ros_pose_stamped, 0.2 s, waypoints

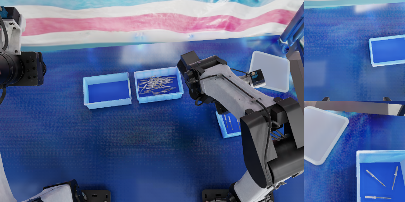R 290 -247 100, 15 -74 -65, -98 -19 -1, 52. L 280 275 305, 45 0 -89, 0 -100 0, 51. Camera 1 1 851, 35 1 -94, 0 -100 -1
right_pose: {position: {x: 0.2900, y: -0.2465, z: 0.1004}, orientation: {x: 0.701, y: -0.579, z: 0.323, w: 0.262}}
right_gripper: {position: 0.0523}
left_pose: {position: {x: 0.2800, y: 0.2748, z: 0.3054}, orientation: {x: -0.973, y: 0.000, z: -0.231, w: 0.001}}
left_gripper: {position: 0.0513}

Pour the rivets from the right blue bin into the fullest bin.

right_pose: {position: {x: 0.2949, y: -0.2519, z: 0.0824}, orientation: {x: 0.703, y: -0.575, z: 0.330, w: 0.257}}
right_gripper: {position: 0.0517}
left_pose: {position: {x: 0.2809, y: 0.2754, z: 0.3102}, orientation: {x: -0.971, y: 0.002, z: -0.241, w: 0.005}}
left_gripper: {position: 0.0522}
